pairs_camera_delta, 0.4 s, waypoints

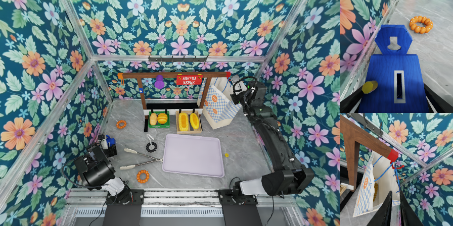R 366 -132 756, 8 -56 82, 84 -41 -36, 18. L -412 230 936, -18 -17 97, 97 -17 15, 81. Camera 901, 1 -63 -78

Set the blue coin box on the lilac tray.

R: position x=+0 y=+0 z=+0 rotation rx=-0.3 ry=+0.1 rz=+0.8 grip=+1 | L: position x=+5 y=-20 z=-28 rotation rx=+0.2 ry=-0.1 rz=-0.6 grip=-10
